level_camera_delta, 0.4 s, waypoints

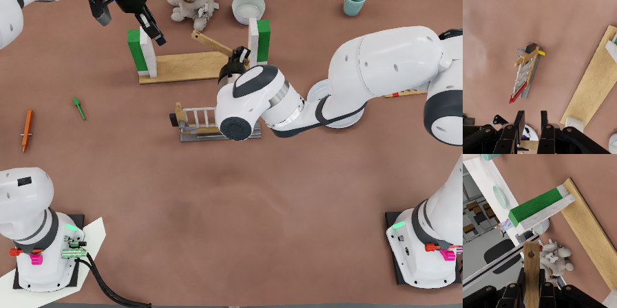R -1 979 743, 2 47 88, -49 78 -40, 18. L -197 890 737, 36 92 -15, -35 28 89, 24. Camera 1232, -1 91 41, 100 1 0

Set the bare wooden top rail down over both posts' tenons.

R424479489516462471482 L500500500500500500501
